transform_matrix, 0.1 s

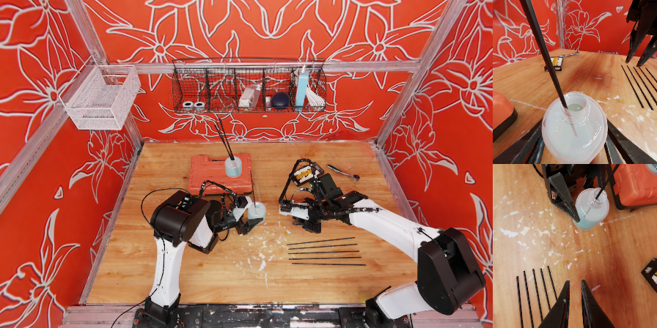R 282 -98 94, 23 48 -85, 97 -17 16, 16. L 345 35 40, 41 -90 -18, -91 -41 1, 68. Camera -130 69 877, 65 0 -76, 0 -100 0
right matrix: 0.069 0.972 0.226 0.282 0.861 -0.172 0.479 -0.098 0.504 0.162 -0.848 0.094; gripper: 0.016
left matrix: 0.078 -0.910 0.408 0.345 -0.157 -0.415 -0.896 0.035 0.984 0.006 -0.175 0.040; gripper: 0.068

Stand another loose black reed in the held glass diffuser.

right matrix: 0.015 0.996 0.091 0.258 0.962 -0.039 0.272 -0.132 0.274 0.084 -0.958 0.071
left matrix: 0.078 -0.909 0.408 0.345 -0.157 -0.416 -0.896 0.035 0.985 0.005 -0.175 0.040; gripper: 0.059
